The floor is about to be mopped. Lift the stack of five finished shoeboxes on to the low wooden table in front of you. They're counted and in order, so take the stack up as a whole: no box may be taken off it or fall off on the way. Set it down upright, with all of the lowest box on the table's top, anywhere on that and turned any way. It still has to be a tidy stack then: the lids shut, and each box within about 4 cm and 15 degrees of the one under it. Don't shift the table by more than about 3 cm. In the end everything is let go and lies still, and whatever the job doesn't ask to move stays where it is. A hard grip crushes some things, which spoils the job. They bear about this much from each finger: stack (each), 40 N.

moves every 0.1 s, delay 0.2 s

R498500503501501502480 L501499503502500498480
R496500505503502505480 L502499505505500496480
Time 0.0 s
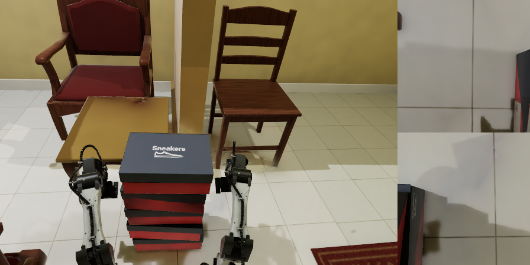C539 R548724424496588547600500507090 L409725412494588547599501510090

R494507509504504512489 L502503507510497489489
R491513512505507519500 L501505509515494483500
R488520513507511526500 L503511510519489476500
R487521514509514531500 L507513514521487472500
R485523514510514533500 L512518519521487469500
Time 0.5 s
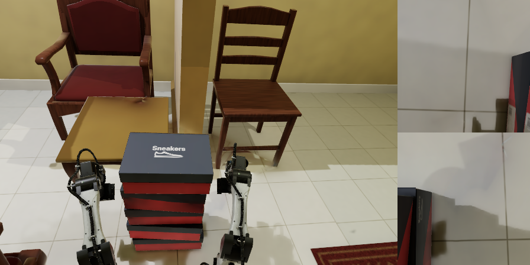C539 R547731426489588547599512501074 L408732412501586550598488518075

R485521515510514534500 L513520524521487467500
R485520516510514535500 L514519527521489466500
R485519515510513535500 L515517527522490466500
R485518514510513535500 L514513525522491467500
R486516513510512535500 L514511522521492468500
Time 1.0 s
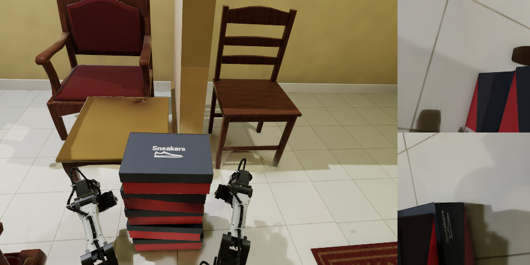C539 R543748427467578553586548482074 L412751415522575563580449533075

R488514511510511535500 L512508520520493469500
R489513510510510534500 L511507518520494470500
R490512507510509533500 L510505514519495471500
R490510505510508532500 L509505511517496472500
R492508502509507531500 L509504508515498473500
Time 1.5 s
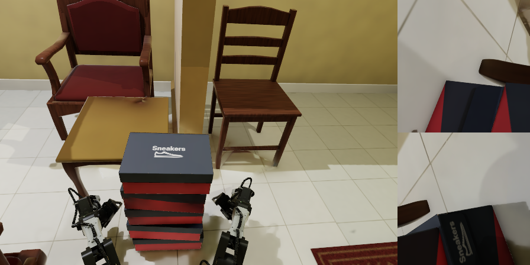C539 R539764427450561561555577468074 L417766418538555575548419535075

R493506500509506530500 L509505505514499474500
R493505497508505528500 L509504501512500475500
R494508494506504528500 L509503497511500477500
R494507491504503525500 L509500495509500480500
R494506489503503523500 L511500493508501482500
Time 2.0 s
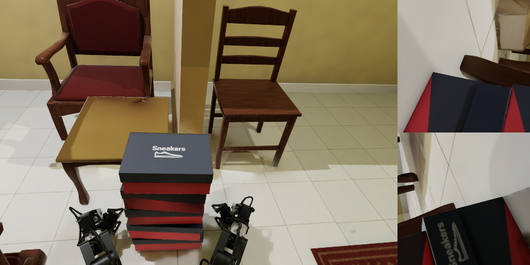C539 R537776424441541569520591463074 L421777416547536581514407533075

R493503489503502519500 L511499493506502485500
R492503489502501516500 L510500493505502487500
R493500491502499512500 L509498495504502491500
R494498493502499508500 L507497495504502493500
R496496495502498506500 L505495497504503496500
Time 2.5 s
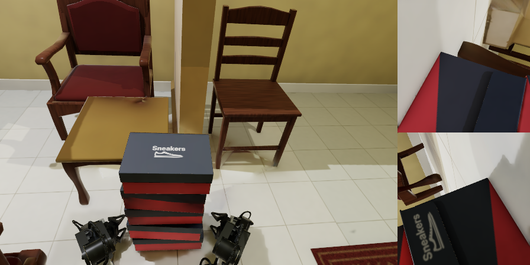C539 R534784418437530571497591458074 L426784412551527582493407535075

R496497495502498505500 L504494498503503497500
R497497496502498504500 L503494499503503498500
R497496496502498504500 L503494499503503499500
R497495497502498503500 L503494499503503499500
R497495497502498503500 L503494498503503499500
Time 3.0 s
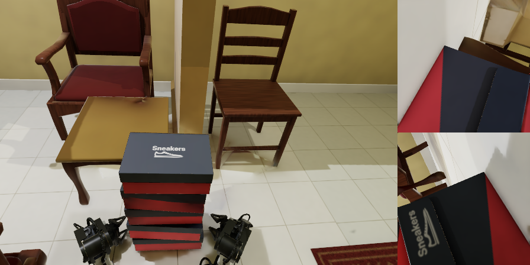C539 R534784418436529572494591459074 L427784412552525582491407535075

R497496497501498503500 L503494498503503499500
R498496497501499503500 L502495499503502499500
R499497498 L501496499
R499498499 L501498500
hold
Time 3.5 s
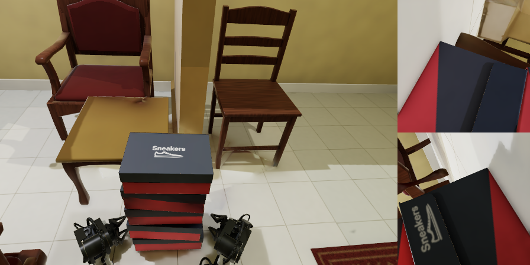C539 R533783417435526571492591459074 L427783411554522581491406532075

hold
hold
hold
hold
R492502498503496498500 L509503498501504501500
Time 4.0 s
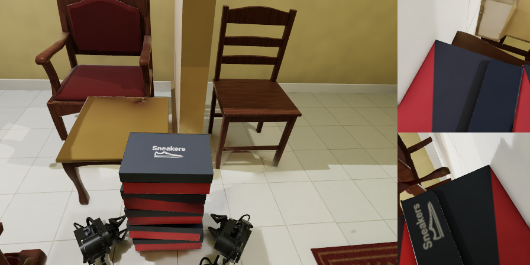C539 R533783417435526571492591459074 L427782411554522581490406532075

R484503496505491498500 L518504497502508502500
R473507494504486499500 L529507497502513502500
R465510492502483500500 L537508497503517502500
R470508493501485500500 L532506499503515502500
R478505496500490500500 L523502499503511502500
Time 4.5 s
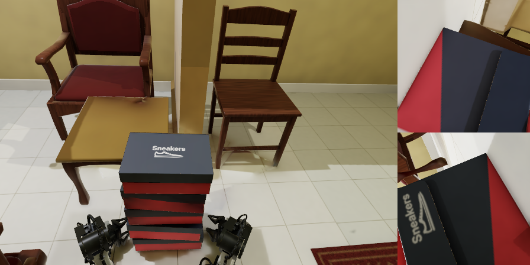C539 R527785415427525564496591460074 L434785410562522575492406534075

R483501493499491503500 L519497495503510500500
R482499488497490506500 L521495490502512497500
R477497479496486510500 L528494482501516493500
R470495471495482513500 L537492474500521489500
R467492467495480515500 L542488468501525487500
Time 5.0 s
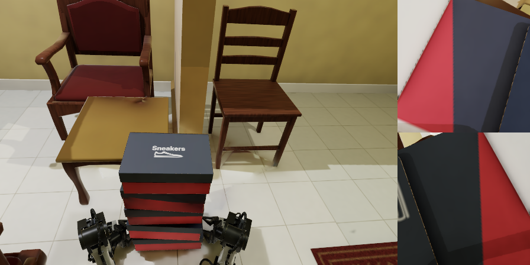C539 R523786414423524559498591460074 L439786410567522571494407535075

R464488463495477517500 L546484462502528484500
R463486463495477517500 L547480459502529483500
R463483462494477517500 L547475457503529482500
R463478465495477516500 L546471455502528481500
R462473465496477515500 L544468455502527481500
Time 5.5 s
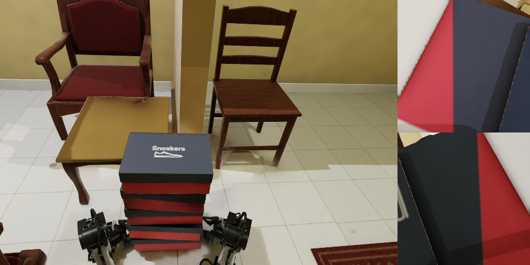C539 R523786414423525559497591459074 L439786409567522571493407535075

R462470467498476516500 L543466458503528482500
R462469468498475515500 L543468459503529482500
R463473468499474515500 L544471460504529483500
R463474469500474515500 L544473462505530484500
R463478467500474516500 L544476463505530485500
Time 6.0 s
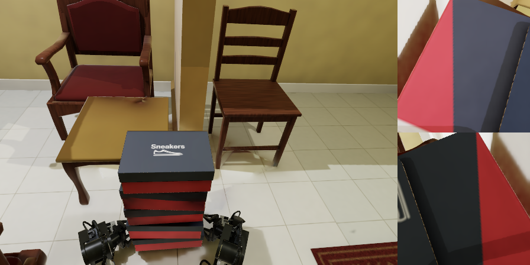C539 R522780415425526561499591459074 L439781407565521573492406534075

R463480467500474516500 L544478464505530485500
R463480466500474516500 L543479464505530485500
R463480466501473516500 L543479465505530485500
R462479466501473516500 L542479466506530485500
R462478465501472517500 L541478467506529485500
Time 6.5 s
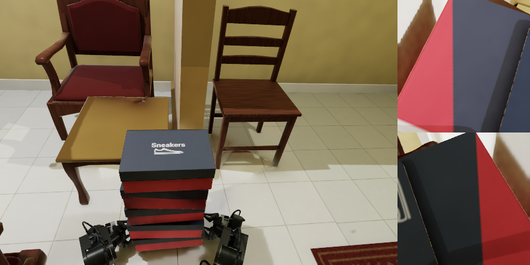C539 R523781416426528562500591458074 L439781406566521572491407535075

R461477465502472517500 L541477468507529485500
R461477465502472517500 L541477469507529485500
R461477465502472517500 L541477469507529485500
R461477465502472518500 L541477469507529485500
R461477465502472518500 L541478468507528486500
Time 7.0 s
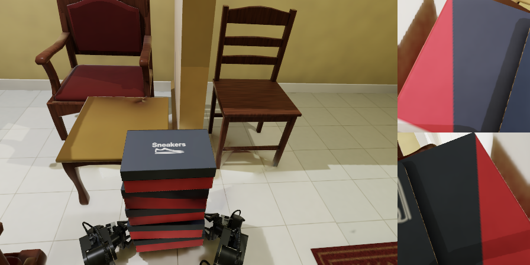C539 R523781416427528562500591458074 L439781405566521572491407535075

R461478465502472518500 L541478468507528486500
R461478464501472517500 L541478468506528486500
R461479464501472517500 L541479468506528486500
R461479464501472517500 L541479468506528486500
R461479464501472517500 L541479468506528486500
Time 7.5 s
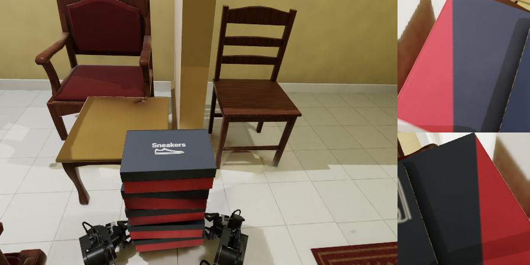C539 R523780416427528562500591459074 L439781405566520572491407535075

R461479464501472517500 L541479468506529486500
R461479464501472518500 L540479468506529486500
R461480464501472518500 L540479468506529486500
R462480462498473519500 L540479467503527484500
R462480459495474520500 L539479467501525483500
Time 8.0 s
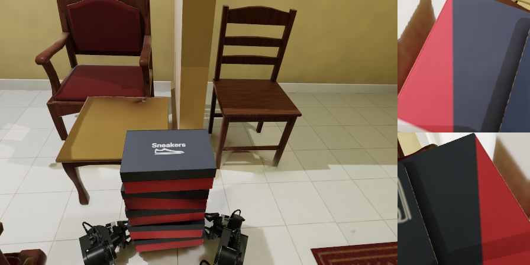C539 R523780416427528562500591459074 L440781405567520572491407535075

R463474457495475520500 L538475467500523483500
R464469457495476520500 L538473467498522483500
R466465458495476519500 L538468467498521484500
R467464459496476519500 L538466468498521485500
R467462460496476519500 L539464469498522486500
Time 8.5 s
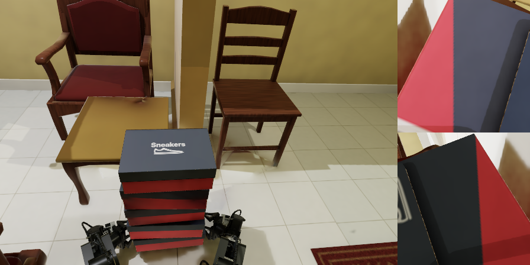C539 R523776415428528564500592460074 L440777404565520573491406534075

R466460460497476520500 L538462470499522486500
R466456461497476520500 L538457471500522487500
R466452463498476521500 L538453471501523487500
R465446463498476521500 L538446472502523488500
R464442464498476521500 L537441473503523488500
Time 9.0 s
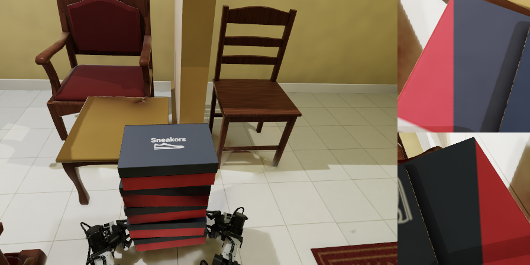C539 R524767413430530564501591459074 L441769401562522575490407535075

R462435463498476520500 L536434472504523489500
R461430462498475520500 L536429472505523490500
R459426461498475520500 L536425471505523490500
R457424460498474519500 L536423469505523490500
R456423460498473519500 L536422469505522490500
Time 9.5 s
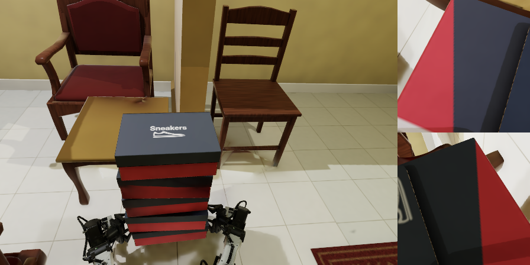C539 R524752412430529565501591460074 L441753401561522576490407535075

R457422461498473518500 L537422468505522490500
R458422460498473518500 L538421467505522490500
R457422459498473518500 L539420465506523490500
R457421457498473517500 L541419463506523491500
R458420456499473517500 L542418462507523491500
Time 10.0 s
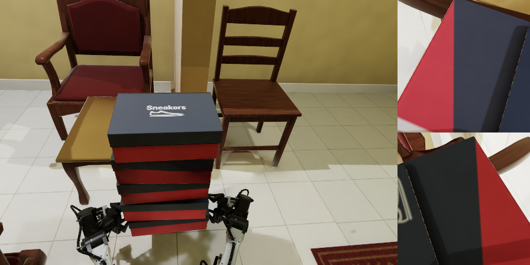C539 R522728412429529564501592460074 L439730401557523579490407534075

R458420456499473516500 L544418460507523491500
R458421454499473516500 L545419459508523491500
R458421453500473515500 L546420458508522491500
R458422453500473515500 L547420458508522491500
R457423453500473515500 L547420459509522491500
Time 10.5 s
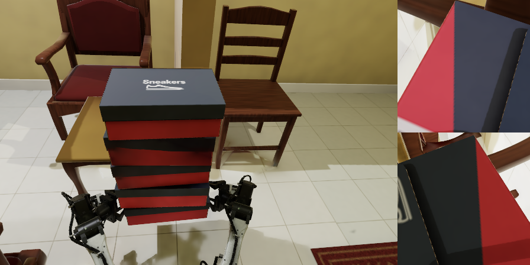C539 R521708412428529564501591460074 L438709400555524580490407535075

R457424453500473514500 L547421459509522492500
R456427454501473513500 L548424461508523492500
R456430455501473513500 L549426461508524492500
R456436458502473512500 L550432464509525492500
R457441462503473511500 L552436465509527492500
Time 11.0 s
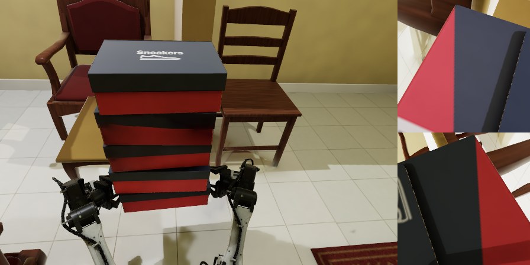C539 R518685413427528563501592460074 L435686402551524583490406534075

R456446468505473510500 L552443468510528493500
R456449473508473509500 L553446471511530494500
R454455477509473509500 L552451476513531495500
R453457480511473509500 L552451479516531497500
R452459483512472509500 L553453481516532498500
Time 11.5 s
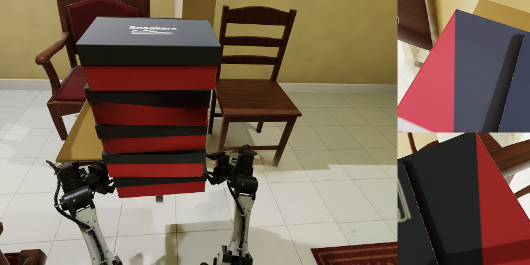C539 R515675419426528562501592460074 L431677409551525583490407534075

R450459484513472509500 L554453482517532498500
R449460486514472509500 L555453483517533498500
R447461486514471509500 L556454484517533497500
R445461487514471509500 L557454485518533498500
R443460488515470509500 L558453486518533498500
